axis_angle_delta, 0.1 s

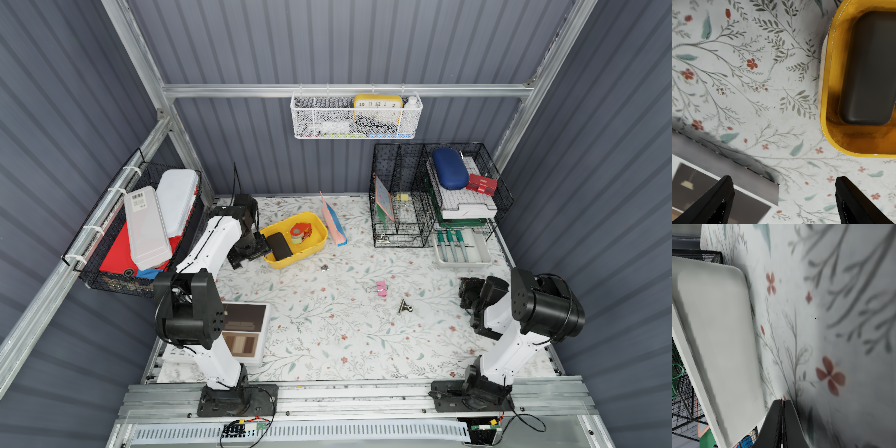R 337 -386 12, 85 -7 -53, -53 6 -85, 0. L 358 303 129, 15 8 -99, 51 -86 1, 73. Camera -123 55 895, 63 -1 -78, -2 -100 0

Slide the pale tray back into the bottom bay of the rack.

right position: 4.3 -0.4 3.2; rotation: -0.21 -0.97 0.12 7.9
left position: 0.0 0.0 0.0; gripper: 7.2
